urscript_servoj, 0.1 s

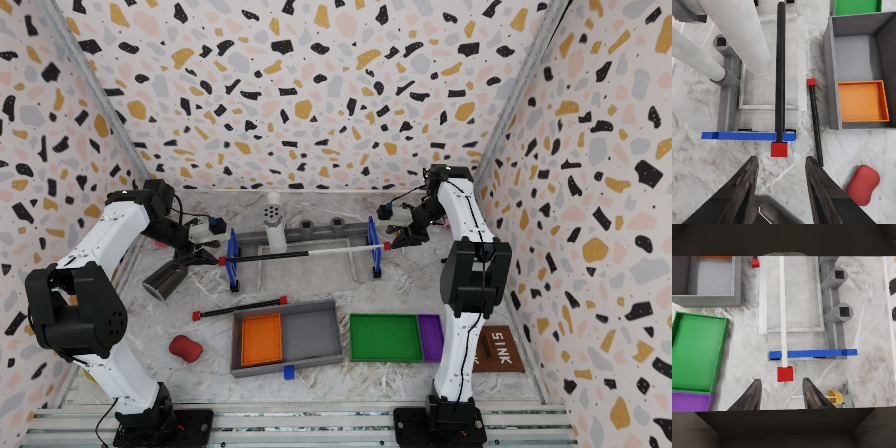R joints -3 124 118 -87 -35 -100, 413 -227 169, 0 57 -82, 99 10 7, 45. L joints 4 104 89 -70 34 87, 361 235 175, 12 -55 -82, -99 -11 -7, 46. Camera -128 -58 873, 64 -2 -77, -1 -100 1
servoj([-0.0472, 2.1618, 2.0626, -1.5133, -0.6089, -1.7523]) # right
rq_move(130) # right
servoj([0.0753, 1.8109, 1.5596, -1.2231, 0.5895, 1.5182]) # left
rq_move(127) # left

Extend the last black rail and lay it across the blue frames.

servoj([-0.0469, 2.1349, 2.0779, -1.5196, -0.6082, -1.7521]) # right
rq_move(128) # right
servoj([0.1581, 1.7646, 1.4666, -1.2393, 0.5990, 1.5920]) # left
